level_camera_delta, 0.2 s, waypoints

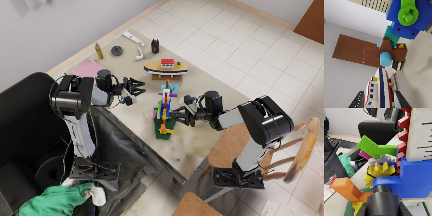R 57 761 433, -96 26 10, 14 12 98, 36. L -96 729 570, 98 7 16, -2 95 -31, 37. Camera 857, 0 85 53, 100 1 0

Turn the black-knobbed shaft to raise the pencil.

R501494497467501505464 L500500500500500500501
